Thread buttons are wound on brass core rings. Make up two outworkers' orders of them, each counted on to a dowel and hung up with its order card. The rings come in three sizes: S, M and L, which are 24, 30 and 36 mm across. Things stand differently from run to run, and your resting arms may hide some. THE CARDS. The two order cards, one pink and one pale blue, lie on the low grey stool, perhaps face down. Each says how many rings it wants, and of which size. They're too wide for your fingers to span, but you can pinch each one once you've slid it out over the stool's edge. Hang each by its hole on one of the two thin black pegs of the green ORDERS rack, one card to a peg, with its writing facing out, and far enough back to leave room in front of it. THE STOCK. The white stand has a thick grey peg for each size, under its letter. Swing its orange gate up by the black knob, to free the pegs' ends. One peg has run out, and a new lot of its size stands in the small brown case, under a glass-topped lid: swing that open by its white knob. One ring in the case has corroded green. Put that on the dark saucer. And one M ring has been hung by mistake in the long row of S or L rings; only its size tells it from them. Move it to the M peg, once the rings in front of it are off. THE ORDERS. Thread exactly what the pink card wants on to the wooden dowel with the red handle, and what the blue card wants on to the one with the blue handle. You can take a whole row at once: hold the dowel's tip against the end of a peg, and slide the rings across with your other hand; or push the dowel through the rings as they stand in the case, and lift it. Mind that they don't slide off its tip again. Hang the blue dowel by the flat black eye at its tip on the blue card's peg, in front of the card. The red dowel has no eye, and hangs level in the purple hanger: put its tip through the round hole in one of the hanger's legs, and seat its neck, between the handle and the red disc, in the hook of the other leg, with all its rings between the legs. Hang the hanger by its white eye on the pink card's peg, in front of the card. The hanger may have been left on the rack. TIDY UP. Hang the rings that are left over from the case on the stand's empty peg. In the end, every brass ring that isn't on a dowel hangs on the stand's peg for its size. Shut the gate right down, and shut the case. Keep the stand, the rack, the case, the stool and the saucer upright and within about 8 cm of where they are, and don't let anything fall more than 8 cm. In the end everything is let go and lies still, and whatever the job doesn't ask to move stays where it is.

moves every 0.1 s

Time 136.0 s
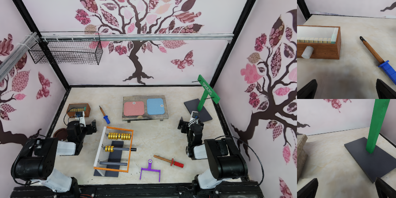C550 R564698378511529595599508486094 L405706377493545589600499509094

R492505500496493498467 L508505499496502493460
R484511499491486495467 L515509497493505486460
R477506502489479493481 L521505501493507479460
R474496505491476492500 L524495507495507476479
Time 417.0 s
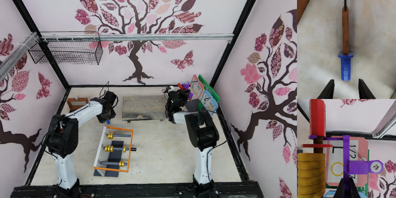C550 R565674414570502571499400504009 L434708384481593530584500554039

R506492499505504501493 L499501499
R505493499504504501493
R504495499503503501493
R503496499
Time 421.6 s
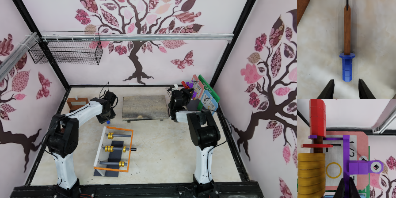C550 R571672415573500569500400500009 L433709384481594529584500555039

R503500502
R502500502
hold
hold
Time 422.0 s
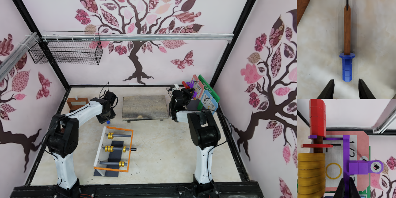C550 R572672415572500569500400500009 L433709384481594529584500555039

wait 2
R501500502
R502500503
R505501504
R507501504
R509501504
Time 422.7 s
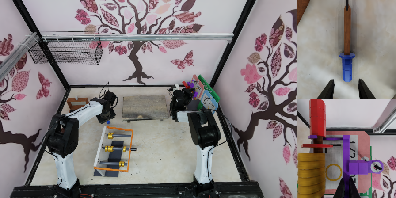C550 R573673416572500569500400499009 L433709384481594529584500555039

R507501504
R506501503
R505501502
R504501501499501499515
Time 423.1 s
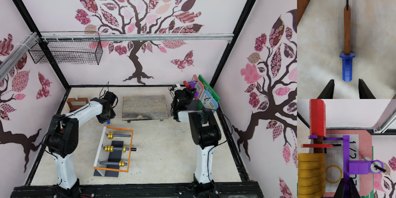C550 R575673416572500570501400499009 L433709384481594529584500555039

R503501501499501499515
R502501501499501499513
R500503501497501499500
R499505501496501499500
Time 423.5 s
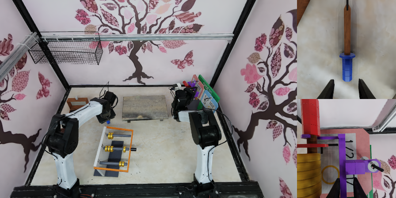C550 R576672416572498569501400496022 L433709384481594529584500555039

R499505501496501499500
R500505501496501499500
R500504501497501499500
R500503500
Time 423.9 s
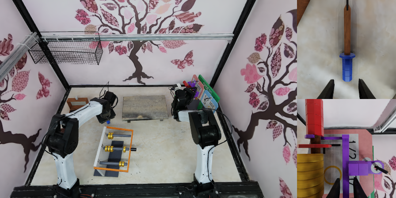C550 R576673417572499569501400498022 L433709384481594529584500555039

hold
hold
hold
hold
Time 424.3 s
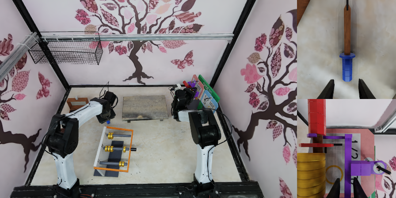C550 R576673416573500568500400500022 L433709384481594529584500555039

hold
R495499495 L500505505502500500500
R490498491 L500510510503500500500
R486499486 L499515510
R481499482 L497517510
R482498481 L496520508500500501500
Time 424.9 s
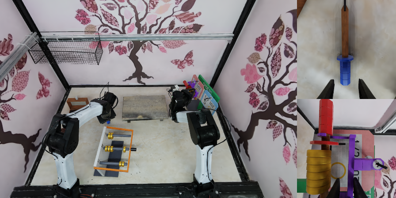C550 R572675415573500569500400501023 L434711385481593531584499554039

R486494481 L495519507
R491493482 L496517506
R493490483 L497514506
R495487486504500501500 L497514506
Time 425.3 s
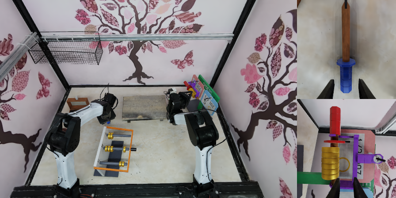C550 R569677411573501568499400504023 L433714386481593531584499555039

R496486488504499502500 L497516507
R497486490504499502500 L496516506
R498486491504499502500 L496515504
R498488492504499502500 L496513503
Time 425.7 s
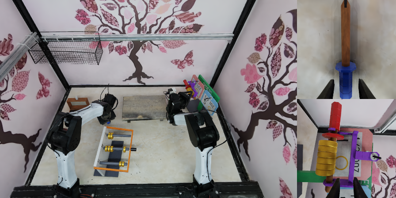C550 R568676411573501568499400503023 L432716387481593531584499555039

R498490493503499501500 L497511503
R498491493503499501500 L497509503
R498491493503499501500 L498509503
R498491494503499501500 L498509503
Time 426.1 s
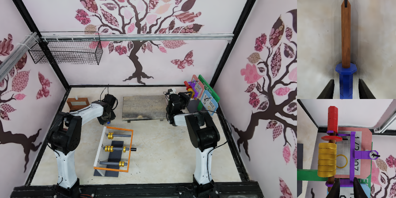C550 R568675409573501569499400503023 L432717387481593531584499554039

R499491496503500501500 L498508502
R500494498503500501500 L499505501
hold
hold
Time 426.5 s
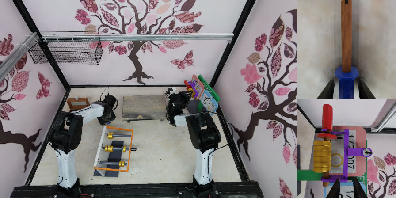C550 R568673409573500569500400500023 L432719387480593531584500555039

R500502500
R500502501
R500502501
R500502501
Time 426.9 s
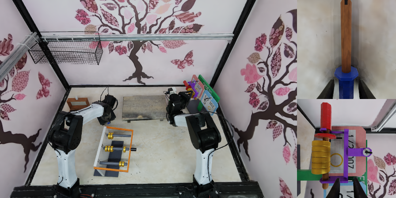C550 R568673409573499569500400499023 L432719387481593531584500555039

R500502501
hold
hold
hold
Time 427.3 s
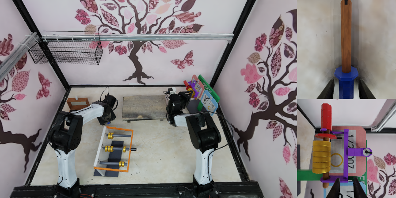C550 R568673409573499569500400499023 L432719387481593531584500555039

hold
hold
hold
hold
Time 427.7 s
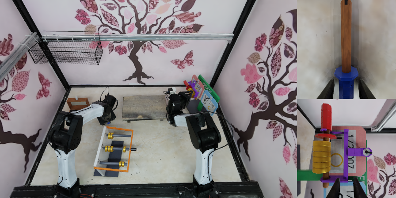C550 R568673409573499569500400499023 L432719387481593531584500555039

hold
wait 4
L499499500499500501461
L499499500499500501461
L499499500499500501481
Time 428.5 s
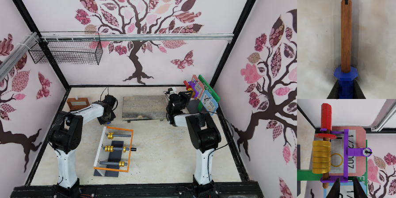C550 R568673409573499569500400499023 L432719387480593530584500555019

L500499500500500500482
L500499501500500500481
L499496498498500501490
L499493495497500501490
L499484495498498501490
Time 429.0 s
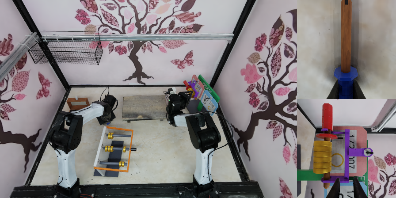C550 R568673409573500569500400500023 L431718386479594528584502555019

L499477497499495500490
L500473504503487498490
L502471510507480496490
L502478511507475495490
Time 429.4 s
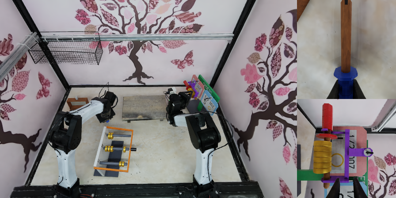C550 R568673409573500569500400500023 L431712387478594526578501563019

L502487510506472494490
L502496508505470495490
L502500506504469495490
L502500506504469495490
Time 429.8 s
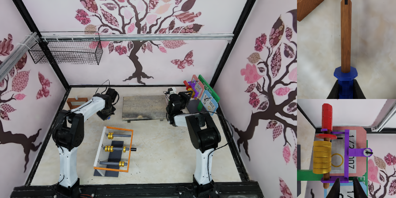C550 R568673409573500569500400499023 L432711391475594524558495581019

L503497508504469495490
L503496508505469495490
L502496507504469495490
L501498504503469495490
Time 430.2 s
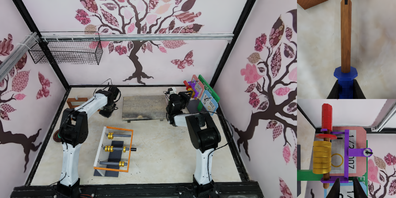C550 R568673409573500569500400499023 L433711395473594521533489594019

L501498505503469495490
L500498505503470496490
L499499505503472496490
L495500507503478496490
